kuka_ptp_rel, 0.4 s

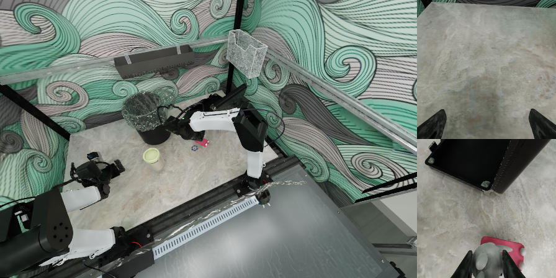R joints 40 105 79 -57 39 81, 342 -149 113, 49 -42 -77, -67 -74 -3, 35. L joints 5 89 25 30 1 -2, 374 330 53, 83 5 -56, 8 -100 4, 96. Camera -119 0 720, 53 -24 -81, -42 -91 0

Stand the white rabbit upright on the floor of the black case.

R: PTP_REL {A1 -6.04, A2 7.17, A3 11.60, A4 1.08, A5 -1.84, A6 -7.65}
R: GRIP(28.6)
